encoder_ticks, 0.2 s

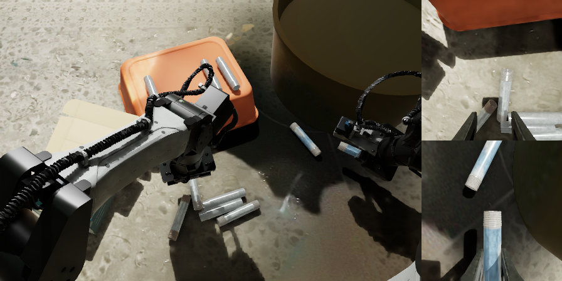R joints -27 99 61 -32 -19 -84, 355 -348 65, 43 14 -89, 80 -51 30, 20. L joints -35 105 77 -57 -10 -51, 305 49 80, 16 9 -98, 27 -96 -4, 39. Camera 0 4 720, 51 -2 -86, -1 -100 1
1744,3178,2740,1685,1836,1091,20,1644,3248,2924,1401,1936,1472,39

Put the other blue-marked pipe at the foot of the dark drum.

1734,3190,2761,1688,1783,1059,0,1637,3258,2924,1430,1944,1499,39
